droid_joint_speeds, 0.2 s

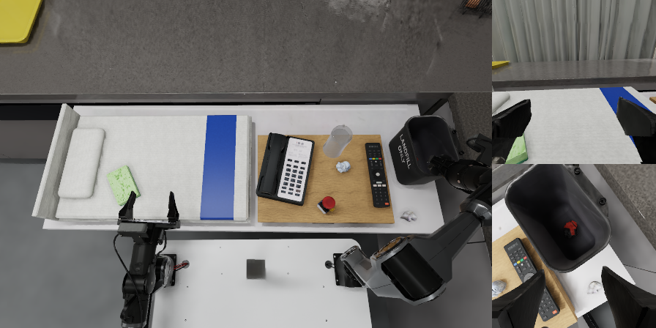R joints -54 79 -72 17 66 -25, 234 -514 213, 40 -14 -91, -52 -85 -9, 65. L joints -3 -2 4 -2 1 3, 190 280 192, 100 -4 3, -3 -100 -4, 99. Camera 13 -9 933, 34 3 -94, -1 -100 -4

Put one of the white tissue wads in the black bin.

[-0.31, -0.37, 0.62, -0.21, -0.09, 0.88, 0.24, 0.00, 0.00, 0.00, 0.00, 0.00, 0.00, 0.00]
